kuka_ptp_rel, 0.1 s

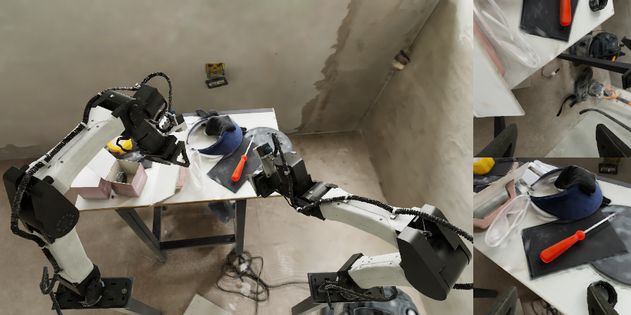R joints 39 78 40 4 1 5, 308 -111 139, 65 51 -56, 58 -81 -7, 63. L joints -27 106 105 -79 27 -4, 304 123 209, -7 -48 -88, -40 -79 46, 72. Camera -129 -31 863, 56 -2 -83, -2 -100 1

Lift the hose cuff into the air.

R: PTP_REL {A1 -1.67, A2 0.73, A3 2.30, A4 -4.98, A5 0.35, A6 0.00}
R: GRIP(69.4)
L: GRIP(71.5)
